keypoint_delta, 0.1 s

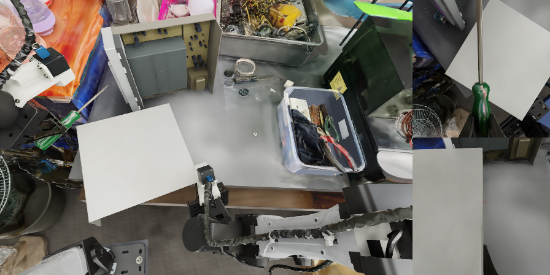R 6 540 142, -38 41 83, 92 8 39, 1. L -256 339 183, 20 94 27, 82 -1 -58, 19. Camera 585, 5 89 44, 100 -6 0

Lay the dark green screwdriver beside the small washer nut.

R491503500518486515511485510 L500500500490500507510500493
